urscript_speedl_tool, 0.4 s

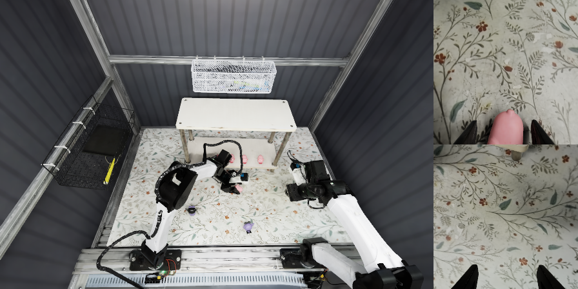R 339 742 353, -10 91 41, 97 0 22, 58. L 120 865 427, 69 70 -17, -26 1 -97, 53. Camera 885, 1 77 64, 100 -1 0

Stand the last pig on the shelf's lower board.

speedl(in_tool([0.000, 0.000, 0.000, 0.00, 0.00, 0.00]), a=5) # right
rq_move(96) # right
speedl(in_tool([-0.001, 0.001, 0.001, 0.01, 0.01, 0.00]), a=5) # left
rq_move(166) # left
